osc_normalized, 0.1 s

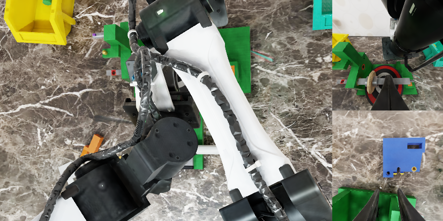R 526 -33 59, 39 9 -92, 15 -99 -3, 38. L 403 -9 134, 88 2 -47, 2 -100 0, 0. Camera 299 -189 692, 7 32 -95, 3 -95 -32

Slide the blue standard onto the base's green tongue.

[0.005, 0.000, -0.015, 0.004, 0.005, -0.003, 0.15, 0.000, 0.000, 0.000, 0.000, 0.000, 0.000, 1.00]
